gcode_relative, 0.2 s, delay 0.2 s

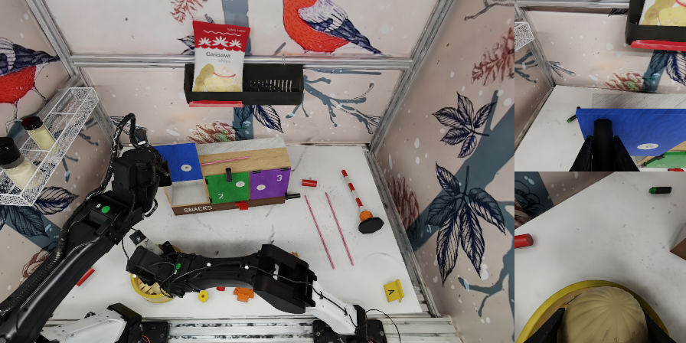R 197 273 94, 55 56 -63, 71 -71 -1, 63. L 358 227 354, 93 13 -34, 14 -99 -1, 17. Camera -116 -31 883, 63 -2 -77, -1 -100 2

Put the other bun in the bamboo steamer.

T1 G91 G1 X0.0 Y0.0 Z-5.5 A0.0 B0.0 C0.0 S57.7
T2 G91 G1 X0.0 Y0.0 Z-0.4 A0.0 B0.0 C0.0 S0.0
